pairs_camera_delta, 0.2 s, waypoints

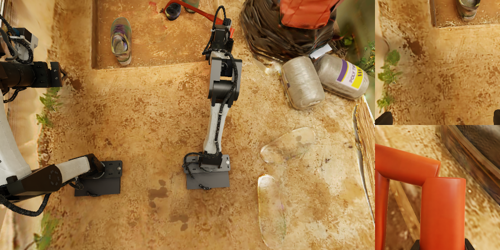R 197 -420 959, 44 -55 71, 90 33 -29, 36. L -425 -152 584, -5 -24 97, 100 -3 4, 94. Camera 853, 3 -25 -97

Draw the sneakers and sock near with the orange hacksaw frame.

R: position x=+26 y=+39 z=-21 rotation rx=-3.4 ry=+2.0 rz=-1.3 grip=-36 | L: position x=+0 y=+0 z=+0
